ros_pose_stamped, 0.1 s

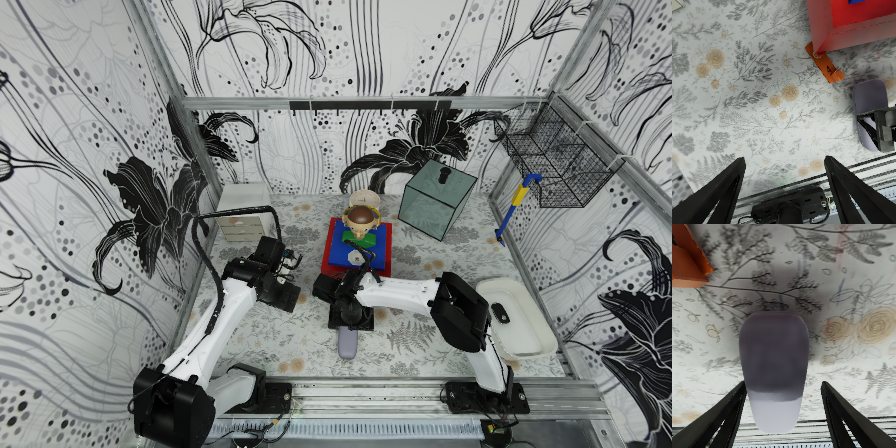R 180 43 35, -1 -3 -100, -6 -100 3, 79. L 217 242 152, 25 -8 -97, -33 -94 0, 79. Camera -137 80 901, 63 1 -77, 0 -100 -1
right_pose: {position: {x: 0.1803, y: 0.0431, z: 0.0352}, orientation: {x: 0.999, y: -0.032, z: -0.006, w: 0.017}}
right_gripper: {position: 0.0792}
left_pose: {position: {x: 0.2173, y: 0.2423, z: 0.1518}, orientation: {x: 0.977, y: -0.167, z: 0.130, w: 0.021}}
left_gripper: {position: 0.0789}

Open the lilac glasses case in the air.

right_pose: {position: {x: 0.1875, y: 0.0380, z: 0.0898}, orientation: {x: 0.999, y: -0.013, z: 0.037, w: -0.015}}
right_gripper: {position: 0.0800}
left_pose: {position: {x: 0.2165, y: 0.2383, z: 0.1498}, orientation: {x: 0.978, y: -0.163, z: 0.127, w: 0.020}}
left_gripper: {position: 0.0799}
